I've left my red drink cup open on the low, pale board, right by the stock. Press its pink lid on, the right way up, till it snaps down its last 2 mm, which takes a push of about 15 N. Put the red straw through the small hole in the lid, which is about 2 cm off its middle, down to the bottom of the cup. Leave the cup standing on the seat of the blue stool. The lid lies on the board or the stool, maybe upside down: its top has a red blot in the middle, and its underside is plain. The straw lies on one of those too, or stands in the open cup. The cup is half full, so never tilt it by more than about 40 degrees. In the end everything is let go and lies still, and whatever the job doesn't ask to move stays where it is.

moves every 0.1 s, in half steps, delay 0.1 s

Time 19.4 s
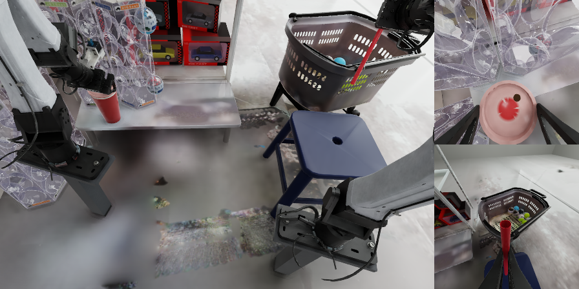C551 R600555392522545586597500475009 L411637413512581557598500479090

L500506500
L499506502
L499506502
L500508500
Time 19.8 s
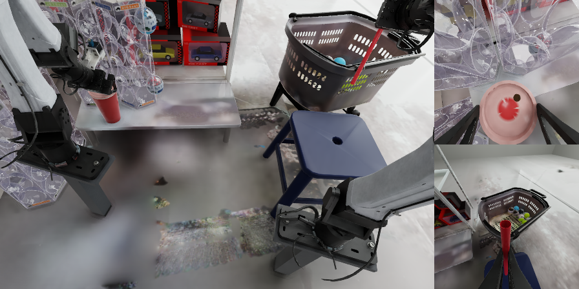C551 R600555392522545586597500475009 L411637413512582557598500479090

L499510497
L499512497
L501514496
L503514492
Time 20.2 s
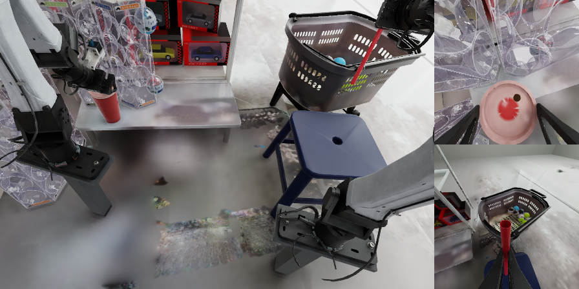C551 R600555392522545586597500475009 L411638413511581557598500480090

L502514490
L502518484494502500490
L503532467485500499490
L506544449477500498490
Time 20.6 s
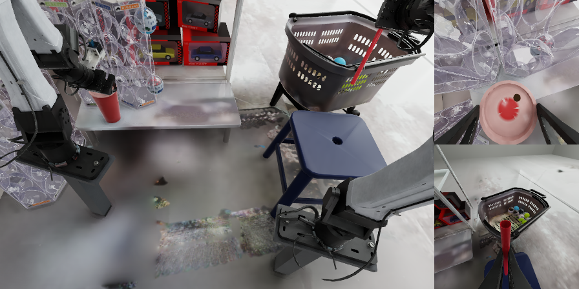C551 R600555392522545586597500475009 L411638414511580558598501480090

L508562426467500497490
L510578403456500497490
L511588387450498497490
L515598371442498496490
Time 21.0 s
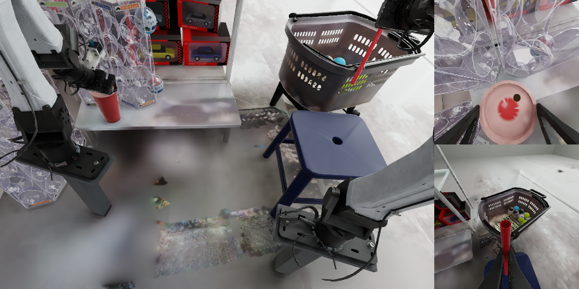C551 R600555392522545586597500475009 L411638414512580559598501480090

L515594371444498495490
L512592373444500497490
L513588377446500497490
L513588377444500497490
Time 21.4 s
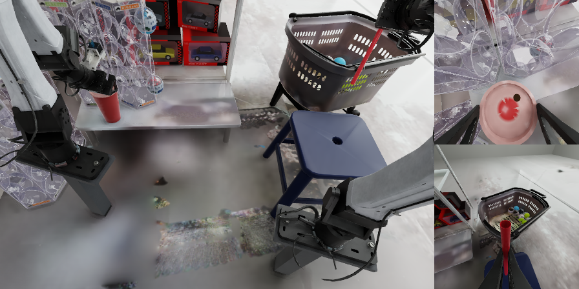C551 R600555392522545586597500475009 L411638414512580559598501480090

L513588377444498497490
L513586377444498497490
L511586376444498497490
L512588374444500497490
L512590374444500497504
L512590374444500497490
L512588374444498497493
L512586374444498497493
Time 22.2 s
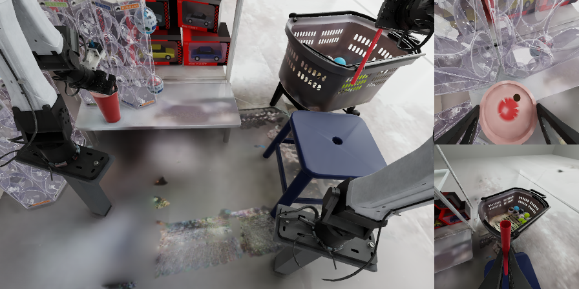C551 R600555392522545586597500475009 L411638415512580559598501480090

L512588374444498497493
L500500500500500500490
L500500500
L500506494
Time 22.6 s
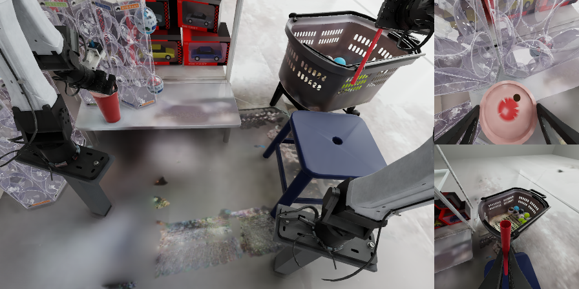C551 R600555392522545586597500475009 L411638415512580559598501480090

L501508492
L500506494
L499502497498500499490
L500500500
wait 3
